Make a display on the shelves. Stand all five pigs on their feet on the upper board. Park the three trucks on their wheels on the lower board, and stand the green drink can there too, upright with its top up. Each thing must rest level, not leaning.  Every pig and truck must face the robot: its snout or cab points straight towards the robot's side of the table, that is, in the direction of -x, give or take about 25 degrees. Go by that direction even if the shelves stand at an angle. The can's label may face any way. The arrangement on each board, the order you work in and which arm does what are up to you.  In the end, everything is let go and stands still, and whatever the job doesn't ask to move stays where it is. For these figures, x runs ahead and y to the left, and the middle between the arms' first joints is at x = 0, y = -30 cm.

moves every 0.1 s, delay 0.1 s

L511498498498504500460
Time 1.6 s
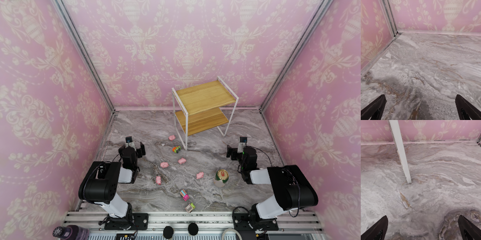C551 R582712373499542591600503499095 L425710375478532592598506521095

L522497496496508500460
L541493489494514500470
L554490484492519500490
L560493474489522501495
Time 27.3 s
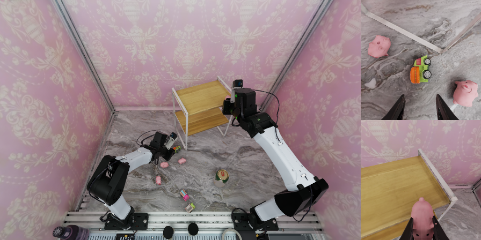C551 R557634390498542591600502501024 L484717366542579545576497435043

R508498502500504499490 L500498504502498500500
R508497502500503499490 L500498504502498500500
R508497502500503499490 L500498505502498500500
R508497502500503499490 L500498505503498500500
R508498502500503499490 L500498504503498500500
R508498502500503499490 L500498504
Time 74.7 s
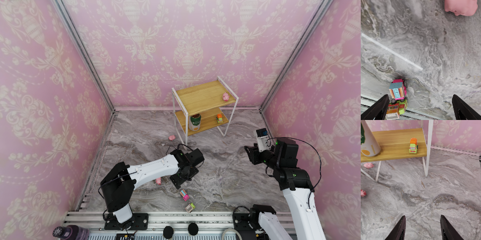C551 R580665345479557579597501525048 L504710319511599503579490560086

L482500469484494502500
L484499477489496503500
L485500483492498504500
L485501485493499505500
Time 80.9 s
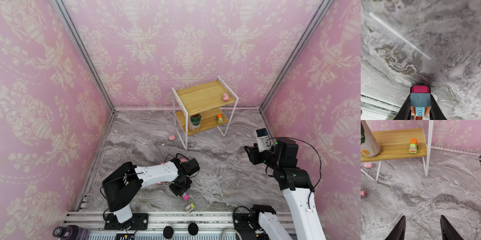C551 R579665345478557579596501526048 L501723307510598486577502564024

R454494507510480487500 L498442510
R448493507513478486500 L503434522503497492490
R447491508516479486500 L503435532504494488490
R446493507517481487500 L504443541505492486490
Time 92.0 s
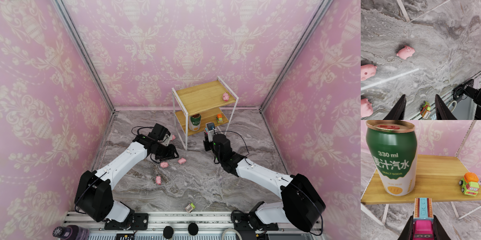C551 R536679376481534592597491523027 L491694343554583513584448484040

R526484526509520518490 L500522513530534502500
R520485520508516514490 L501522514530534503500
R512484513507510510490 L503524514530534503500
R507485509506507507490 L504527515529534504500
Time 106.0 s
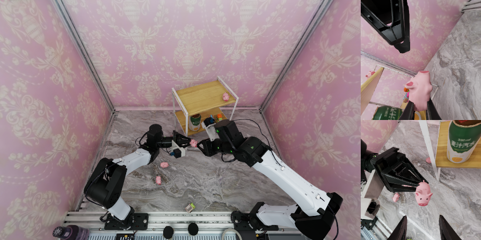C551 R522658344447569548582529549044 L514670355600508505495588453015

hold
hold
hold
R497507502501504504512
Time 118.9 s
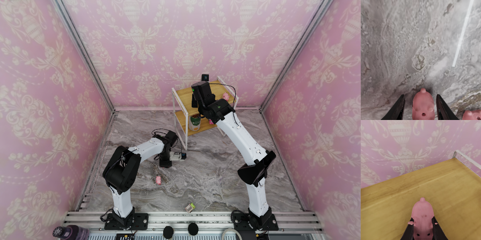C551 R525636402504545589600503494022 L477725348507600500507500400043

R499513507497497498490 L498505496
R499512504498497499490 L499503498
R498514503498497499490
R498517502497497499490
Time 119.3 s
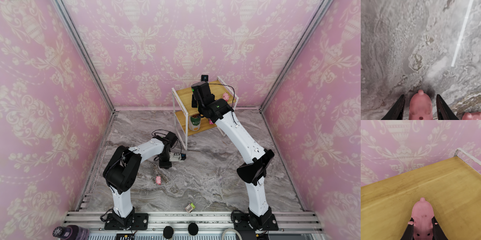C551 R525640404505546589600501494022 L476726347506600500508499400043

R500507499499497500490
R501502498499497501490
R501502496498497500490
R501502496498497500490
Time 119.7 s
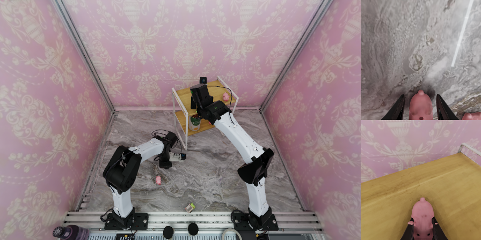C551 R525642405505546589600501494022 L476726347506600500508499400043

R502502496498497500490
R502502496498497500490
R502502496497497499490
R502502495497497499490
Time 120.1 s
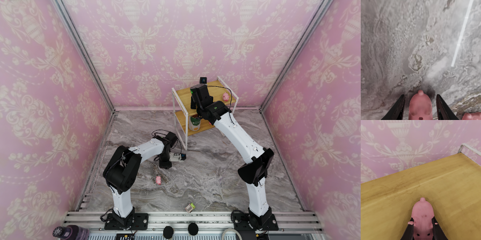C551 R525642405505545589600502494022 L476726347506600499508499400043

R502502495497497499490
R502502495497497499490
R502502495497497499490
R502502495497497499490
R502502495497497499490
R502502495497498499490
R502502496
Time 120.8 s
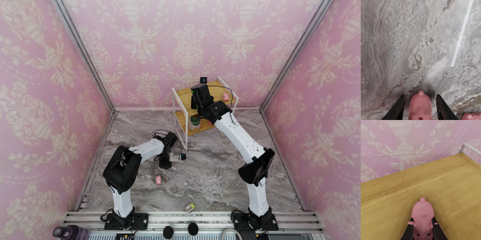C551 R525642405503546589600502496022 L476726347506600499508499400043

R502502496
R502502496
R502502496
R502502496
R502502496
R502502496
R502502496
R502502496
R502502496
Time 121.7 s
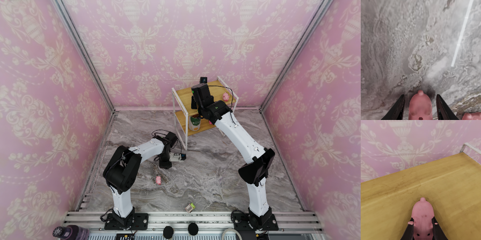C551 R525642405502546589600502496022 L476726347506600499508499400043

R502502496
R502502496
R502502496499500499534 L500500500500500501460
R501502497499500499534 L500500500500500501460
R501502498499500499527 L500500500500500501478
L500499500500500500482
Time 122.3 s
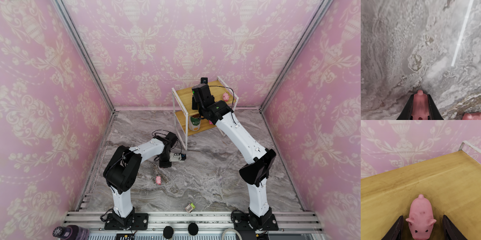C551 R526642404503548588600501496054 L476727347505600499508499400019

R498501501 L500499500500500500482
R498501501 L500499500500500500482
R498501501
R498501501
R498501501
R498500501
R499500501
R498495492 L500487500
R498489482 L500476500
R497479465501500502500 L502457502502497498490
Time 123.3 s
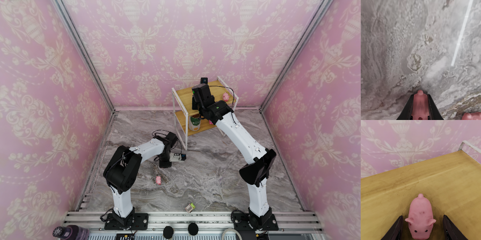C551 R526642403503548588600501497054 L476726347505600499508498400019

R495469451503500505500 L504441504504494496490
R489466447507499517500 L509440505509485489490
R486467449511500529500 L513446504512478484490
R486476455512499537500 L515459501511473479490
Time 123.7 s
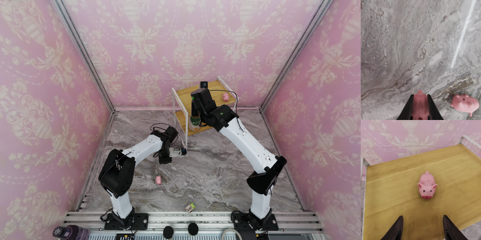C551 R523638390498550586600502501054 L477715349507600502513501401019

R481480461514498544500 L518467501510471476490
R479483462513496548500 L522469504510470472490
R479483462513494550500 L525467508511470469490
R483484459512492552500 L527463509511471466490
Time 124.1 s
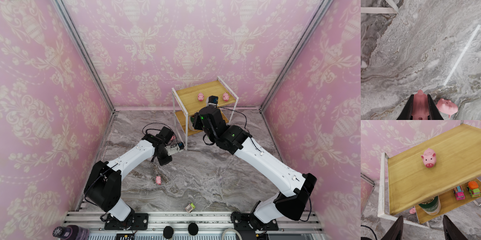C551 R522641371480543588594534505054 L480705346522596517543506410019

R486486457511491552500 L527460511511472465490
R491490454510489552500 L529459512510473463490
R494492452509488552500 L530457514509475461490
R499496451507487551500 L531455515507477459490
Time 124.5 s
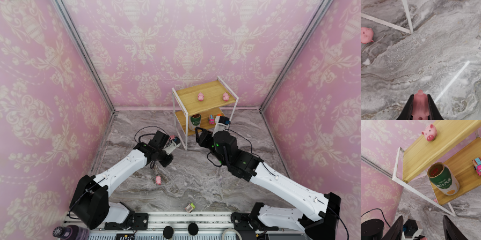C551 R521649354459528587573567513054 L485699346540586532567496426019

R502497451506486550500 L532452516506478458490
R503494458505487544500 L534449516505481456490
R504491464504488539500 L535446516505483455490
R502484474505490532500 L534443516504485454490
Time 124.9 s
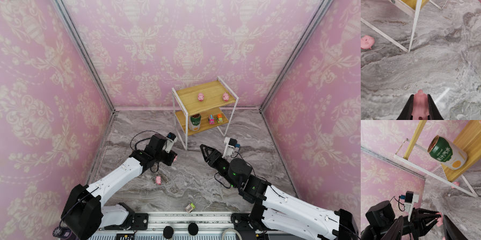C551 R523658340444512582546587519054 L491694347554572543578476441019

R502483480504492526500 L534439515503487453490
R500480488504495519500 L534435514502490452490
R498479493504497515500 L534433512502493452490
R497480496504498511500 L533432509501496452490
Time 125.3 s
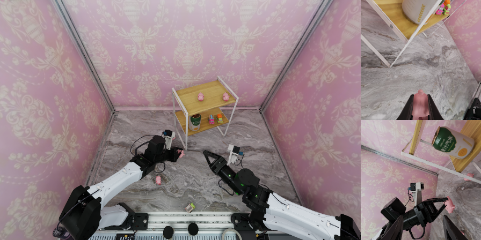C551 R525659334437498578525594522054 L500685351571548552570442458019

R498485497503498509500 L532433507500499452490
R498488498503498507500 L529436503498502452490
R498489498503498506500 L527437499497504453490
R498489498503499506500 L522435492497508454490
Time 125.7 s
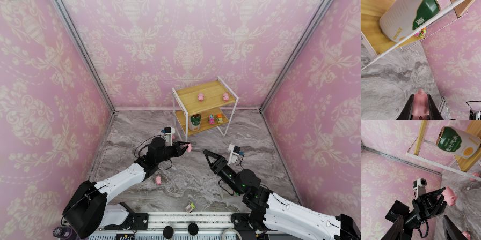C551 R524657333437495577521595523054 L509675353581525554548419466019

R498489498503499506500 L518433487498510454490
R499490499502499506500 L511438483499511459490
R499490499502499505500 L507443481500511464490
R499491499502499505500 L503450482502510471490
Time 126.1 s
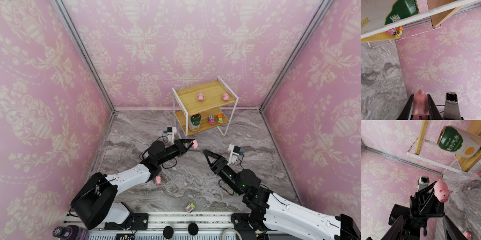C551 R524657333436495577521595524054 L516664351588497548510403476019

R499491499502499505500 L500456484504508476490
R499491499502500505500 L499465487505506483490
R499491499502500505500 L498472490506504488490
R499491499502500505500 L497477492507503492490
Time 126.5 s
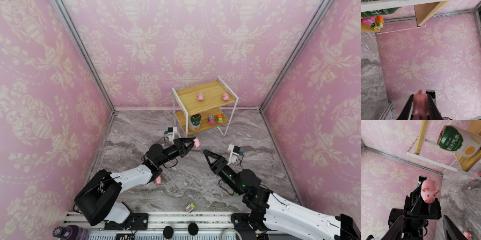C551 R524657333436495577521595524054 L517657349588483544491402480019

R499491499502500505500 L497481493507502494490
R499491499502500505500 L498483494507502495490
R499491499502499505500 L497484494507501495490
R499491499502499505500 L497484494507501495490
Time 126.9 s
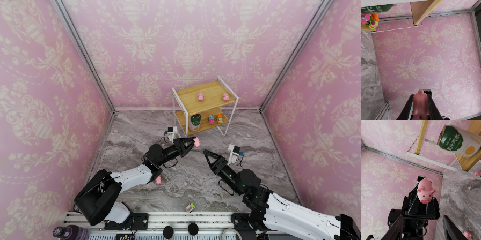C551 R524657333436495577521595524054 L517656348588481543488403480019

R499491499502500505500 L497484494507501496490
R499491499502500505500 L498484495507501496490
R499490499502500505500 L498484495507501496490
R499491499502500505500 L498484495507501496490
R499491499502500505500 L498484495507501496490
R499491499502500505500 L498484495507501496490
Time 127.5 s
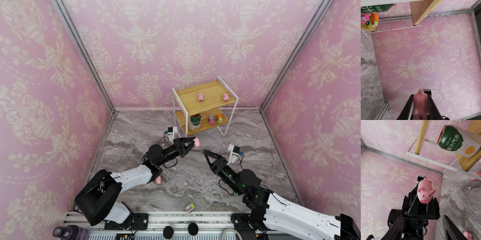C551 R524657333436495577521595524054 L517656348588480543488403480019

R499491499502499505500 L498485495506501496490
R499491499502500505500 L498488496505501497490
R499491499502500505500 L498491497504500498490
R500492500502500504500 L498493498503500498490
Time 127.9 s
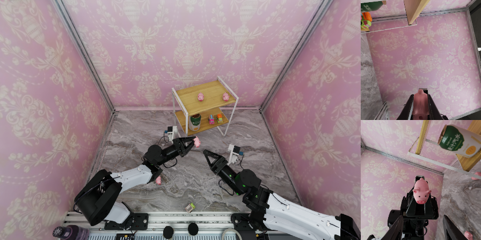C551 R524657333436494577520595524054 L517654347588477542486404477019

R500492500502500504500 L499494499
R500493500502500504500 L499495499
R500493500502500504500 L499496499
R500493500502500504500 L499497499
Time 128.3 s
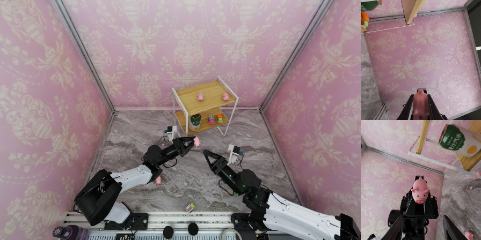C551 R524656333436494576519595524054 L517653347588475541485404475019

R500493500502500504500 L499498499
R500494501502500504500 L499498499
R500494501502500503500 L499498499
R500495501 L499498500
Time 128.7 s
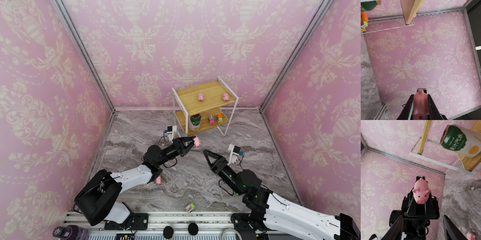C551 R524656333436492576518595525054 L517652347588475541484404475019

R500495500
R500496500
R500496500
R499498504499499508512
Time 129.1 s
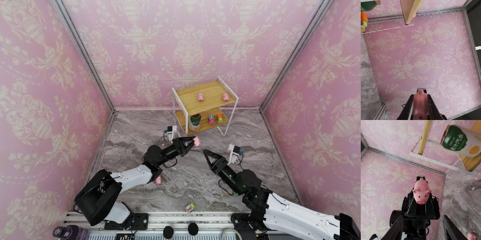C551 R524656333436492576518595525054 L517652347588475541484405475019

R499499507498498513512
R493497514498498513506
R489492517499498511500
R488486513501497509500
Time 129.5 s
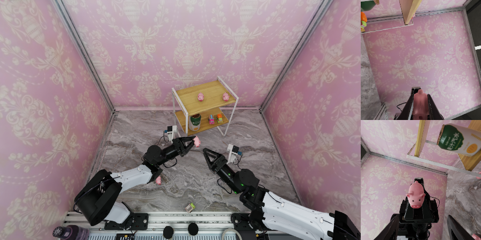C551 R523659336437491577512597521066 L517652347588474541484405475019

R489479510503497509500
R491468508506498510500
R491469509506499508500
R492474509505499507500
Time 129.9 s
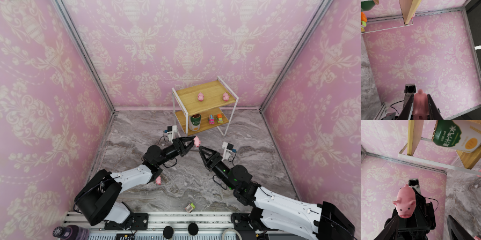C551 R519660339436492576510598519066 L517652347588474541484405474019

R494478509504500506500
R496480506504500505500
R496480506504499505500
R495479507504499505500
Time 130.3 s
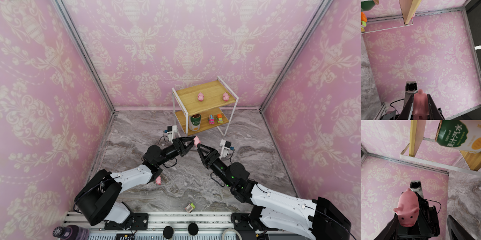C551 R517659341436491576509598520066 L517652347588474541484405474019

R494480508503500505500
R495481505503500505500
R498482503503500505500
R499483502503500505500
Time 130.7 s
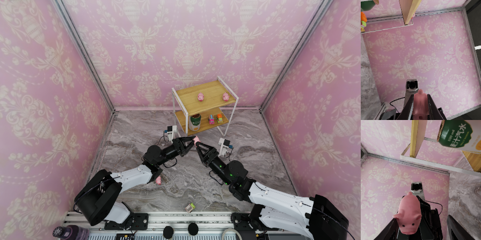C551 R516658343436490576509598520066 L517652347588474541484405474019

R499483502503500504500
R499483502503500504500
R499483502503500504500
R499484502503500504500
R499484502503500504500
R500486502503500504500
R500489502502500503500
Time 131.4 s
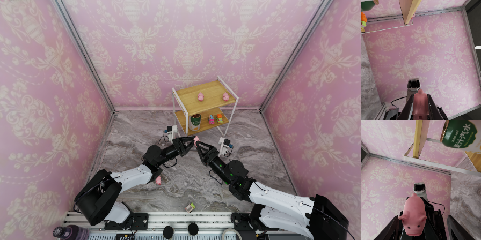C551 R516657343436489576507597521066 L517652347588474541484405474019

R500490502502500503500
R500491502502500502500
R500491502502500503500
R500491501502500502500
R500491501502500502500
R500491502502500502500
R500491502502500502500
R500491501502500502500
R500491501502500502500
R500491501502500502500
R500491502502500502500
R500491502502500502500
R500491501
R499492501
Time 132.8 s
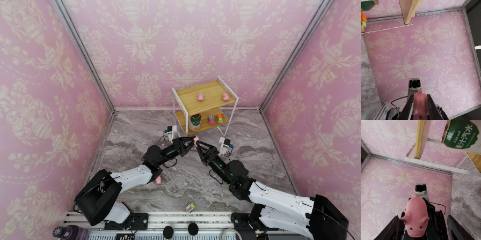C551 R516656343436488576507597521066 L517652347588474541484405474019

R499493501
R499493501
R500492501
R500492501
R500492500
R500492500
R500493500
R500493501
R500493501
R500493500
R500493500
R500493501
R500493500
R500493500
R500493500
R500493501
R500493501
R500493500
R500494500
R500494500
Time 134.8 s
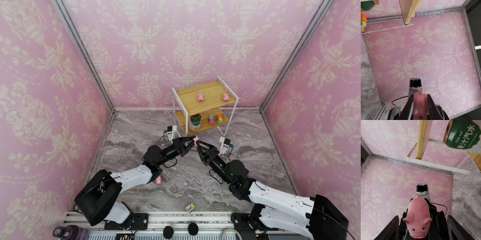C551 R516655343436487576506597522066 L517652347588474541484405474019

R500494500
R500494500
R500495501
R500495500
R500495500
R500496500
R500496500
R500496500
R500496500
R500496500500500500460
R501497500500500500460
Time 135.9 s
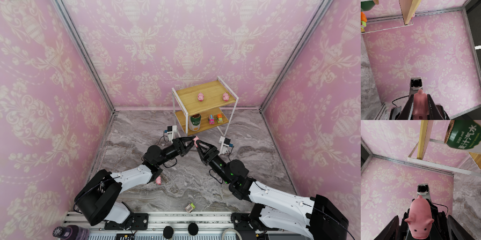C551 R516654343436487576506597522057 L517652347588474541484405474018

R501498500500500500460
R501501500500500499473
R501501500500500499480
R501501500500500500480
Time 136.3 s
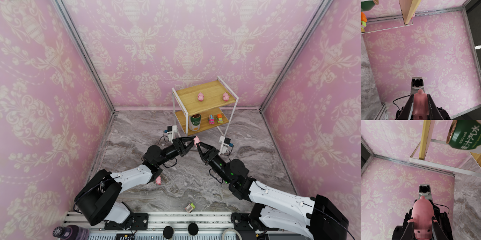C551 R516654343436486576506597523022 L517652347588474541484405474018

R501501500500500500480
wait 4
L500500499500500500530
L500500500500500500530
L500500499500500500524
hold
